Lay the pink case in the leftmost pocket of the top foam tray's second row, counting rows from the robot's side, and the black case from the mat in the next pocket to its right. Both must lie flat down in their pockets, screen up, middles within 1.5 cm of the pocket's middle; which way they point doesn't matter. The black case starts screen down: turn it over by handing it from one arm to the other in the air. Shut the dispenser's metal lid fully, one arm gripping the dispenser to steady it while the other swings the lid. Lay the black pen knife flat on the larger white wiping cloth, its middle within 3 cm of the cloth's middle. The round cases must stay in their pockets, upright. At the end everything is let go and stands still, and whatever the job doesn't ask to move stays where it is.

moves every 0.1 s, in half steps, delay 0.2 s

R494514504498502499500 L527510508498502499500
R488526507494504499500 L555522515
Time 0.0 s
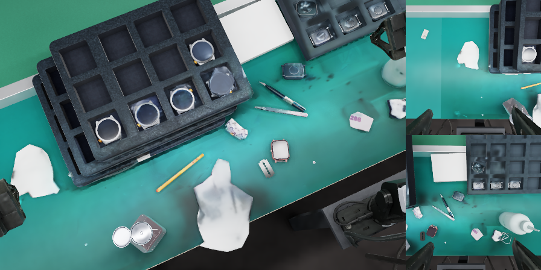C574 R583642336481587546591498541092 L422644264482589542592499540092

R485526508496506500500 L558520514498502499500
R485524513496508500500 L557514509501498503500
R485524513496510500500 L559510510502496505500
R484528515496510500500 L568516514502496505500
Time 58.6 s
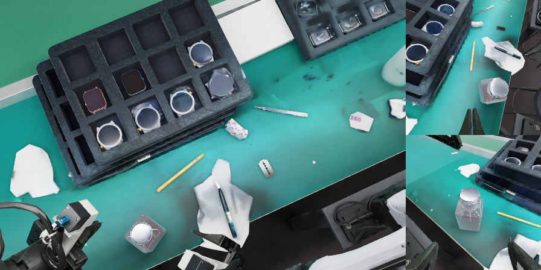C574 R493684246421544544548498588081 L456670259554567550570496429000

R515486520498488495500 L487450518514490498500
R516486518499488493500 L488450516514490498500
R514488513500490496500 L492452516514494498500
R513486506499494497500 L495454515515496496500
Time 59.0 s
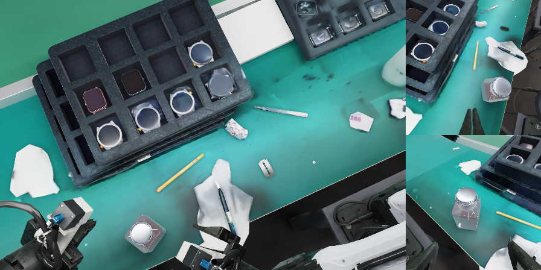C574 R494684249422547540545498589081 L454668259552568552573496431000

R514490504 L498458514515496496500
R513488506 L500458513515496496500
R513486506 L500458513515498496500
R512486508 L501458512515498496500
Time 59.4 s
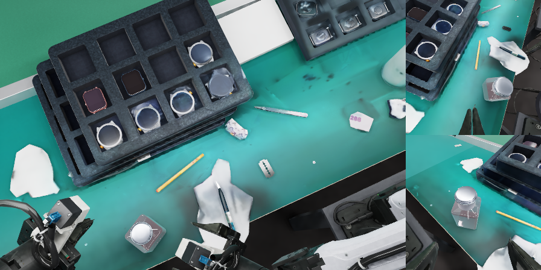C574 R494684249421548538543498590081 L454668259552568552573496432000

R510488507 L503462512515498496500
R506494505 L505472509513500495500
R504502502 L506482505509500495500
L505488503505500498500
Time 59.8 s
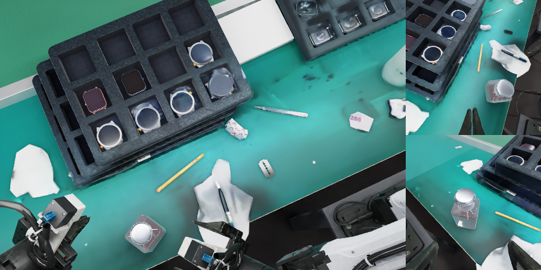C574 R495681250421548538542498591081 L453664261551566555574499433000

L504492502
L502496501
hold
hold
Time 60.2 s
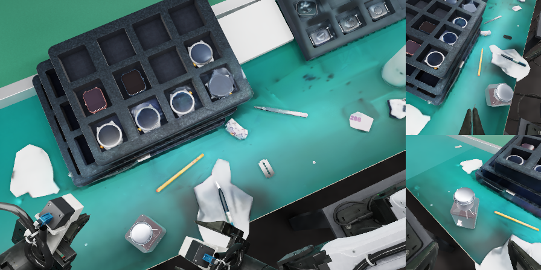C574 R495682250421548538542498591081 L454663261552564557574500433000

hold
L501502498500500500540
L501502498500500500540
L501502498500500500540
L500502500500500500540
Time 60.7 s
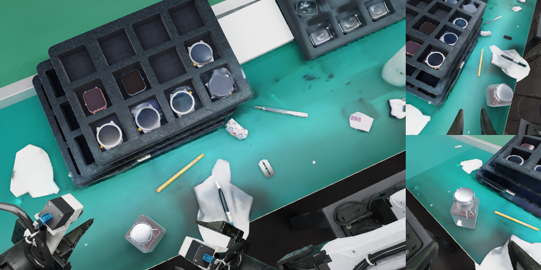C574 R495682250421548538542498591081 L454663261552563557574500433040

L500504500500500500531
L501504498498500499511
L501504498
hold
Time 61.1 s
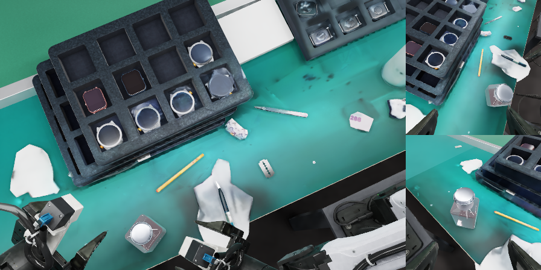C574 R495682250421548538542498591081 L454663261552563557574500433080

hold
hold
hold
hold
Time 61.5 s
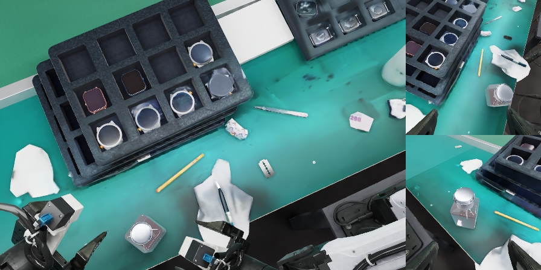C574 R495682250421548538542498591081 L454663261552563557574500433080

hold
hold
hold
hold
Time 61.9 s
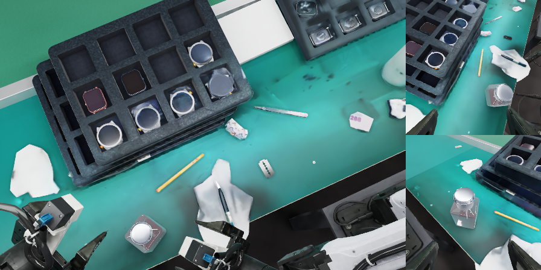C574 R495682250421548538542498591081 L454663261552563557574500433080

hold
hold
hold
hold
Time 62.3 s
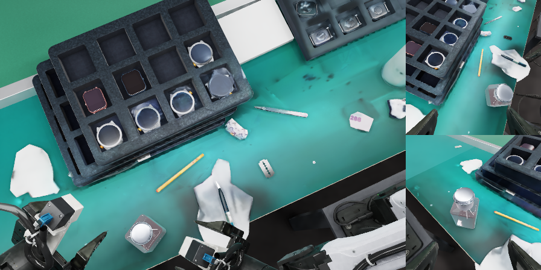C574 R495682250421548538542498591081 L454663261552563557574500433080

done
